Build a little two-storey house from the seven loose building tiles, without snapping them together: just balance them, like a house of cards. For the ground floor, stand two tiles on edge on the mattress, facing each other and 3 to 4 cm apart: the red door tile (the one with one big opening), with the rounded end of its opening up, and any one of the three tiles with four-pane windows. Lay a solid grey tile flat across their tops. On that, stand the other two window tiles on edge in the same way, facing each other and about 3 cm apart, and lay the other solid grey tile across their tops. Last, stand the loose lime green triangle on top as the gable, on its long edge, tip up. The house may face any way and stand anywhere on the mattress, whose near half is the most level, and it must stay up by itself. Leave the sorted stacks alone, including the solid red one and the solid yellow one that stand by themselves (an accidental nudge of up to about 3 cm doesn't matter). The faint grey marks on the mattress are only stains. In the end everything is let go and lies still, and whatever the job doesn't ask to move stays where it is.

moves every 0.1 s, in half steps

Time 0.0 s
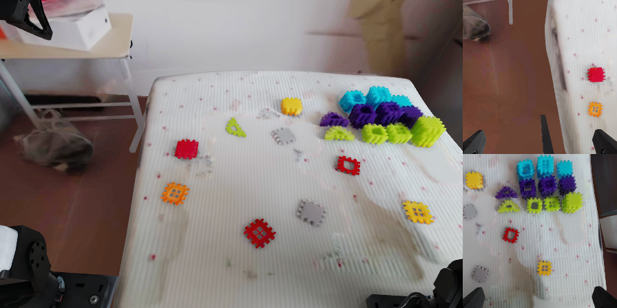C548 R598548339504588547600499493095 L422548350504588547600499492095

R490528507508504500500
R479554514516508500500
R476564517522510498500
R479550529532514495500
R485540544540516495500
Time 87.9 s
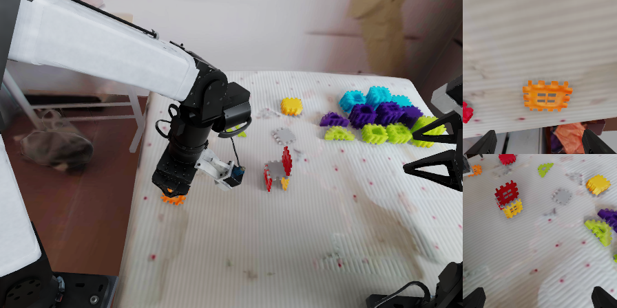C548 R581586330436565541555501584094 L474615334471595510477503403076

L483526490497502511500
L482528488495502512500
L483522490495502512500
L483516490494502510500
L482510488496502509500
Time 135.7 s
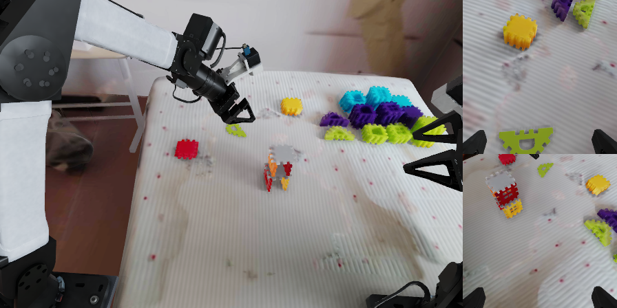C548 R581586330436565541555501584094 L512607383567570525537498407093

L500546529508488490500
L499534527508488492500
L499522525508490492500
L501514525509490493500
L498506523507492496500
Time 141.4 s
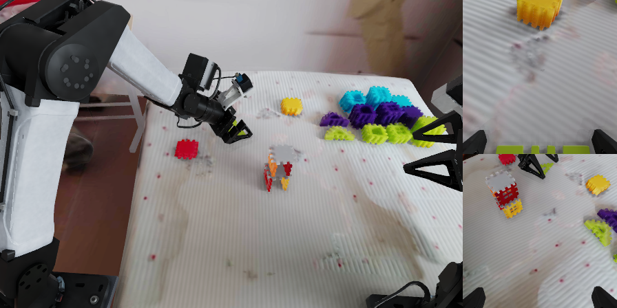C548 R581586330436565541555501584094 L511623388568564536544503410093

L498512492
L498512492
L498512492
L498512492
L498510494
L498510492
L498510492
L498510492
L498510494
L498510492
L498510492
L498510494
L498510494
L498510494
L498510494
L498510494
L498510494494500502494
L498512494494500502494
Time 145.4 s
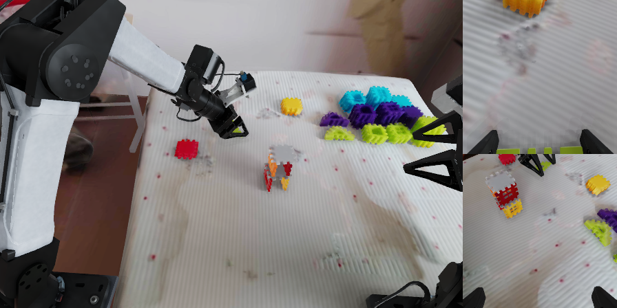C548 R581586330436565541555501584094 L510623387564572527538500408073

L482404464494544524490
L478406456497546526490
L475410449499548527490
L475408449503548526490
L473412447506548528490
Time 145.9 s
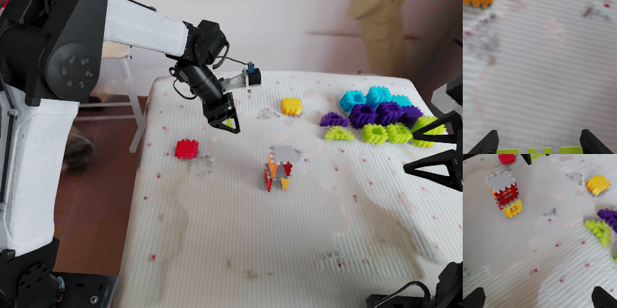C548 R581586330436565541555501584094 L505614379552586503511497401073

L469416448508548529490
L469418448510548530490
L473418447513550532490
L471420448513550532490
L470420450515548531490
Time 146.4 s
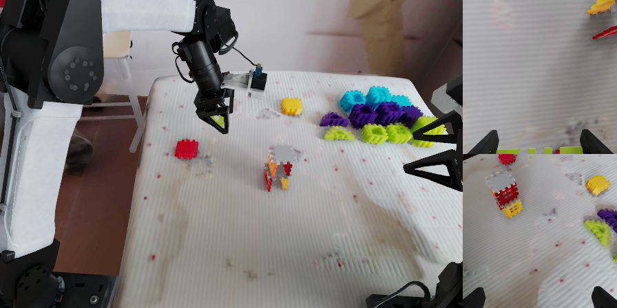C548 R581586330436565541555501584094 L501606370533594492483497401073

L468422453517548531490
L470424450519548530490
L474418451523548529490
L479410454526548526490
L484400457530546525490
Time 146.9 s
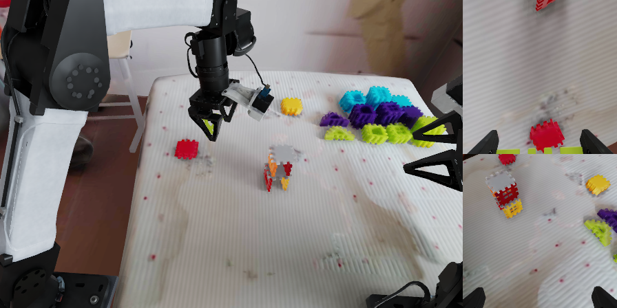C548 R581586330436565541555501584094 L497602359508599489456493410073

L493398458533546522490
L499402459534546520490
L510412460534546520490
L515418465534544520490
L525426470536542517490
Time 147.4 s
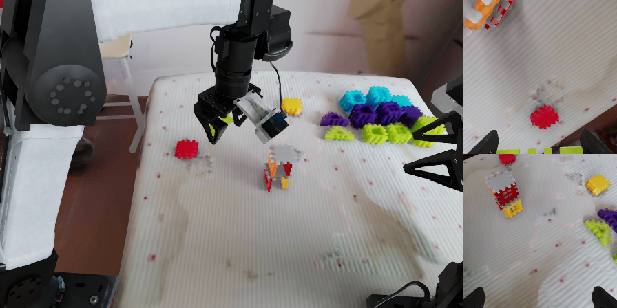C548 R581586330436565541555501584094 L501595349490599502432495427073

L531428477538542517490
L537434485539542514490
L543438490539542512490
L546448495539542512490
L548458499539540512490
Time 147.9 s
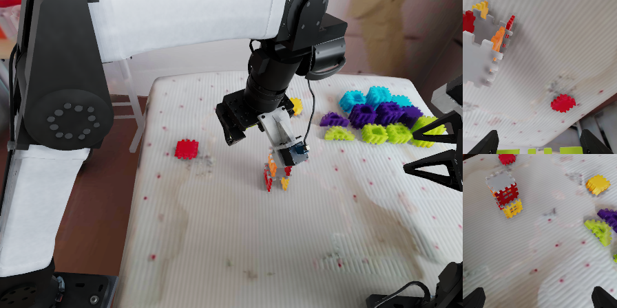C548 R581586330436565541555501584094 L510590342484596524415498448073

L550468501539540512490
L557470503540542510490
L560466506543540505490
L560464506542540503490
L552468508540536501490
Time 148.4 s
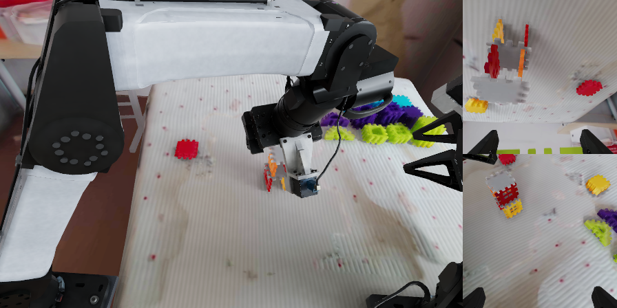C548 R581586330436565541555501584094 L520591339485588545404498472073

L546470510535532501490
L541470512532526497490
L539466512529522494490
L535474513525516493490
L533476514520512490490
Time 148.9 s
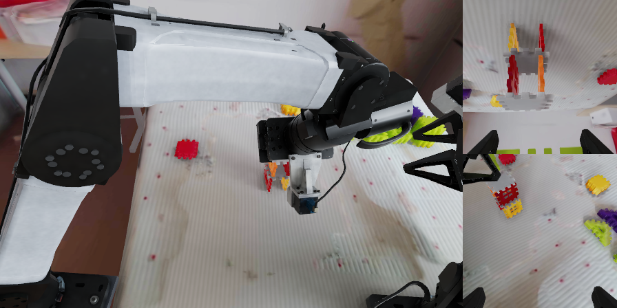C548 R581586330436565541555501584094 L526593338489582557401497486073

L528478513516510491490
L520482513514506492490
L514486513512504492490
L511490511510502493490
L510488512509502493490
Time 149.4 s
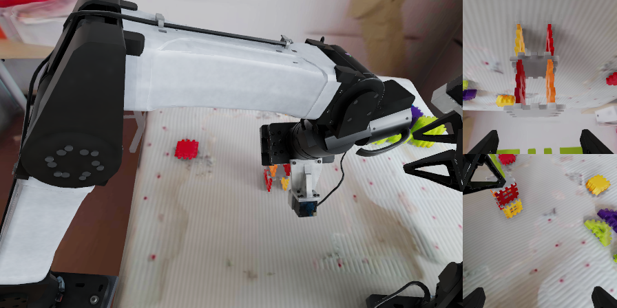C548 R581586330436565541555501584094 L528596339492580560401498489073

L510486512510502493490
L510486512509502493490
L509482510509502493490
L509474510508502492490
L508472508509502493490
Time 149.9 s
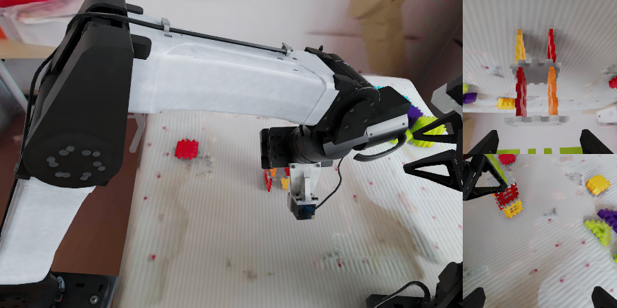C548 R581586330436565541555501584094 L528598339492580560401498490073

L507472509509500493490
L508468508509500493490
L507468509509500493490
L508468508508500492490
L509468510508500492490
L509468510508500492490
L508468508508500492490
L508468508508500492490
L508468508508500492490
L508468508509500493490
L508468508509500493490
L508468508509500493490
L508470508508500492490
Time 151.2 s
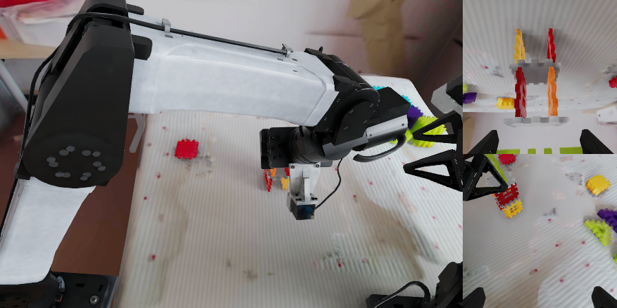C548 R581586330436565541555501584094 L528598339492579560401497490073

L508470508508500492490
L508470508506500492490
L506470507507500494490
L506470507507500494490
L508470506506500492490
L508470506506500492490
L508470506506500492490
L508470506506500492490
L508470506506500492490
L506474507511500495490
L504478505513500496490
L502482508514498498490
L501488504515498500490
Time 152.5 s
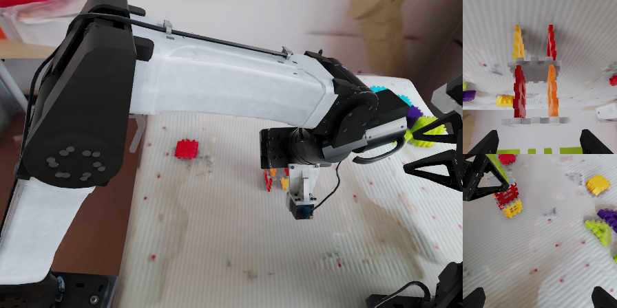C548 R581586330436565541555501584094 L528598340491577563401497490073

L503488503512498499490
L503492503512498497490
L503492503510498497490
L504490505507498496490
L505486505507500496490
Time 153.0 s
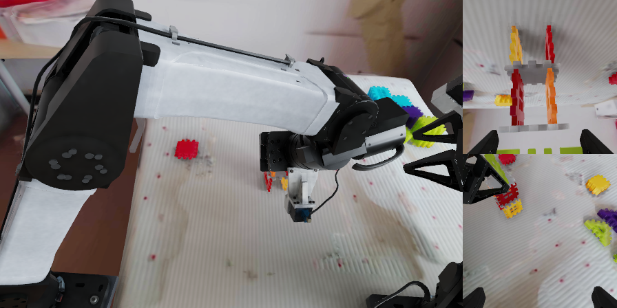C548 R581586330436565541555501584094 L528599340490576564401496489073

L505486503507500496490
L503486503507500496490
L505484503507500496490
L505482503507500496490
L505482503507500496490
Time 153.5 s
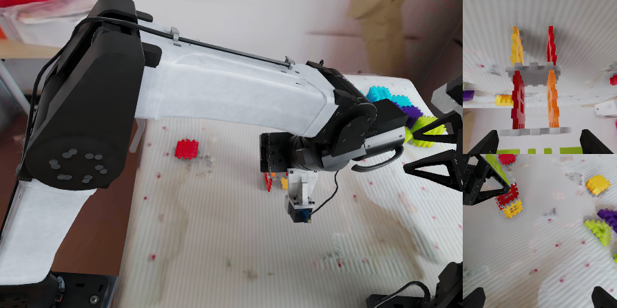C548 R581586330436565541555501584094 L528600340490575565401497489073

L505482503505500496490
L505482503505500496490
L505482503505500496490
L505482503505500495490
L505482503505500495490
L505482503505500496490
L505482503505500496490
L505482503505500496490
L505482503505500495490
L505482503505500495490
L505482503505500495490
L504482501505500496490
L504482501505500496490
L502484501
L504484501
L503484503
L502486501
L502484501
L502484501
L502484501
L502484501
L504488501505500495490
L506492500505498495490
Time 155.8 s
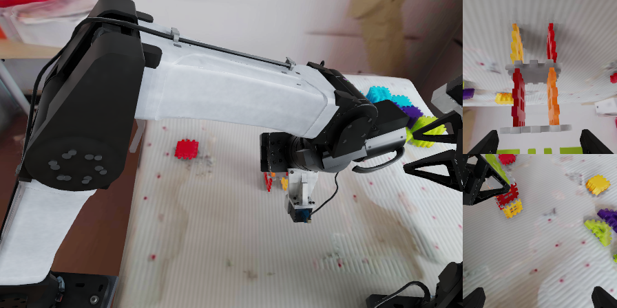C548 R581586330436565541555501584094 L528599340490574566401497489073

L506496498505498495490
L504498499
L502502499
L500504500
hold
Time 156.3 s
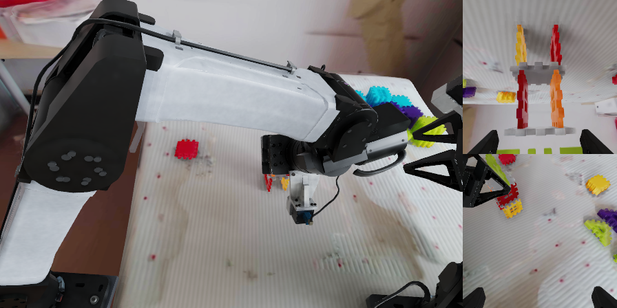C548 R581586330436565541555501584094 L529600340491574567401498489073

L500502500
hold
L500502500
hold
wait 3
L498500499
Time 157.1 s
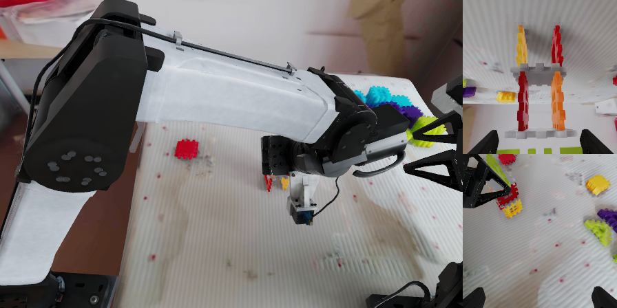C548 R581586330436565541555501584094 L529600340491573567401499489073

L497500497500502500490
L499502498
L499504498
L502502499
L502504499
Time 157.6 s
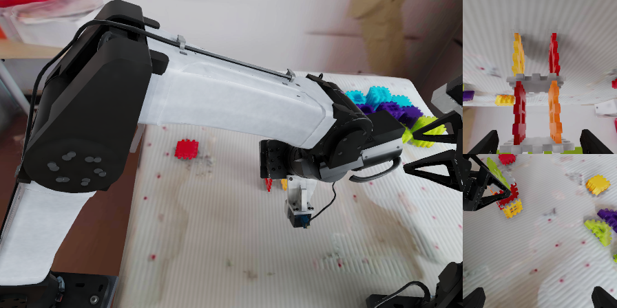C548 R581586330436565541555501584094 L528603340491573567401498489073

hold
L504494501
L504492501
L502492499
L502492499
L502494499
L502494499
L502492499
L502492499
L502494499
L502494499
L502494499
L502492499
L502492499
L500494500
L502494501
L501494502
L500494500
L502494499
L500494500
L500494500
L500494500
L500494500
L500494500
L500494500
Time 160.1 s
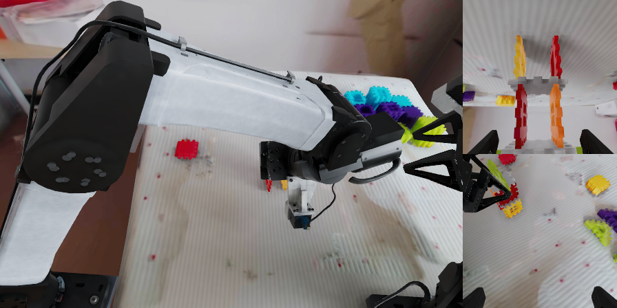C548 R581586330436565541555501584094 L528603340492573567401499489073

L500494500498500501522
L500494500498500501522
L502494499500500500520
L504494501
L502494501
L504494501
L504494501
L504494501
L502492501
L504494501
L504494501
L502492501
L502492501
L504494501
L504494501
L502494501
L504494501
L504494501
L502494501
L502494501
L504494501
L504494501
L504494501
L502494501
L502494501
L502494501
L502494501
L502494501
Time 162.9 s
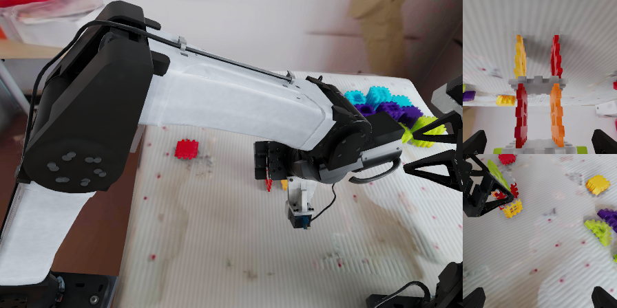C548 R581586330436565541555501584094 L529603340492573568401499489093

L502494501
L502496501
hold
hold
hold
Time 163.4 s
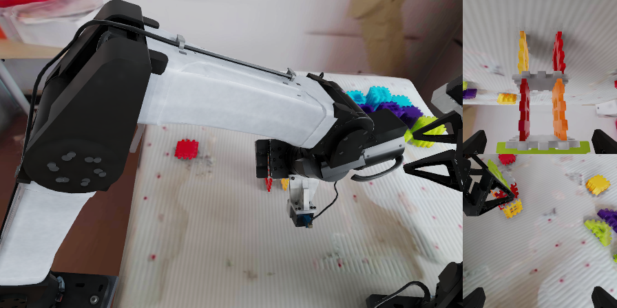C548 R581586330436565541555501584094 L529602340492573568401500489093

hold
L500490492
L500478485
L502456477
L501438473
L480414472
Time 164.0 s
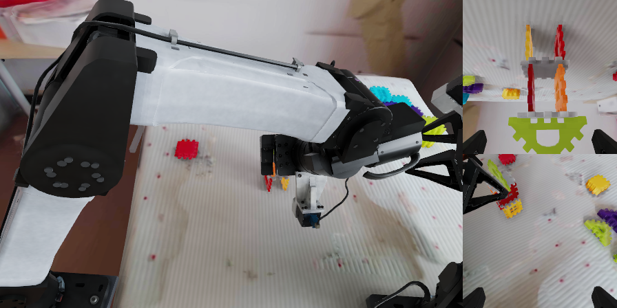C548 R581586330436565541555501584094 L531595337493573568400499491093

L457398472
L427392468
L413388462
L421420464
L432462471
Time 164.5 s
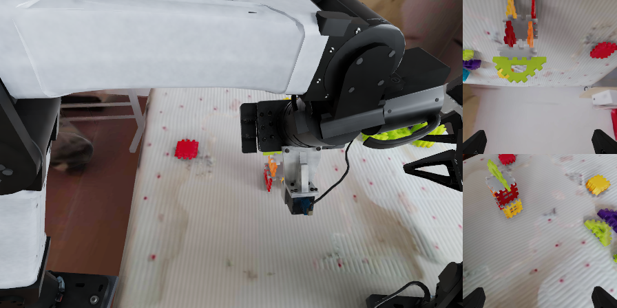C548 R581586330436565541555501584094 L520575331495573568400502491093

L449500481498498507500
L463514485498496507500
L470508488
L473498487
L473494487
